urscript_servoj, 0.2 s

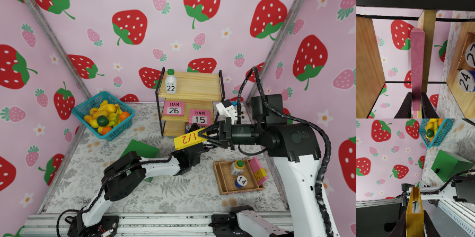R joints 6 68 94 -76 -61 31, 198 -135 405, 23 90 -36, 14 -40 -91, 17. L joints -62 132 89 43 -56 89, 398 -145 185, 99 -11 -1, -1 -1 -100, 12. Camera -52 -59 791, 63 0 -77, -1 -100 0
servoj([0.1071, 1.1798, 1.6371, -1.3235, -1.0625, 0.5486]) # right
rq_move(207) # right
servoj([-1.0854, 2.3068, 1.5453, 0.7472, -0.9758, 1.5510]) # left
rq_move(221) # left

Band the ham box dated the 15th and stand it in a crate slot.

rq_move(255) # right
servoj([-1.0914, 2.2874, 1.5357, 0.7117, -0.9763, 1.5395]) # left
rq_move(255) # left
